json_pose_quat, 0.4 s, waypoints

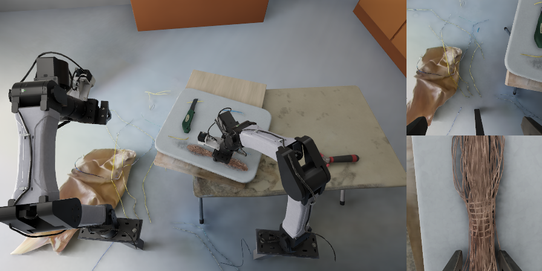R 306 -54 38, 9 30 -95, 95 -31 -1, 35. L 278 346 312, 46 -3 -89, -2 -100 3, 92. Camera -130 -11 907, 52 2 -85, 7 -100 2
{"right": {"position": [0.306, -0.054, 0.038], "rotation": [0.096, -0.801, -0.578, -0.125], "gripper": 0.035}, "left": {"position": [0.278, 0.346, 0.312], "rotation": [0.016, 0.971, -0.005, 0.237], "gripper": 0.092}}

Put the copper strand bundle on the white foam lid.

{"right": {"position": [0.306, -0.048, 0.038], "rotation": [0.105, -0.792, -0.586, -0.134], "gripper": 0.000}}
